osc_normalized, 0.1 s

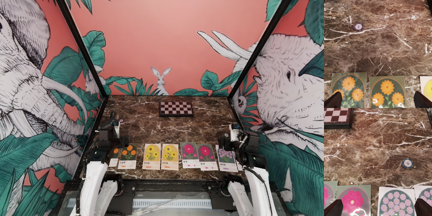R 230 -323 175, 74 1 -67, -1 -100 -2, 89. L 237 305 175, 70 0 -71, -1 -100 0, 89. Camera -124 61 883, 64 0 -77, 0 -100 1

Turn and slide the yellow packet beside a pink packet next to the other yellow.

[0.000, 0.000, 0.000, 0.000, 0.000, 0.000, -0.89, 0.000, 0.000, 0.000, 0.000, 0.000, 0.000, -0.90]
